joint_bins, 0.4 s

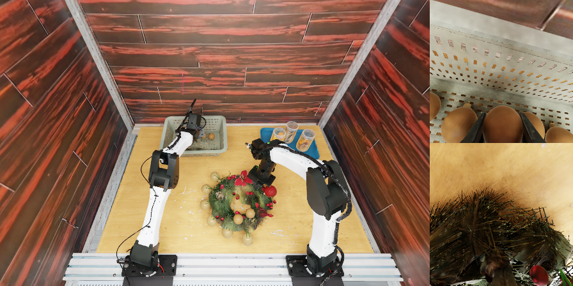R joints 25 113 85 -67 -13 62, 296 -125 67, -18 16 -97, -61 -79 -2, 0. L joints -15 151 129 -23 -11 -25, 656 172 52, 72 1 -69, 18 -97 18, 38. Camera -126 55 892, 64 1 -77, 0 -100 -1

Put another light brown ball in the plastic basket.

128 128 128 128 128 128 2 128 129 129 127 128 128 88
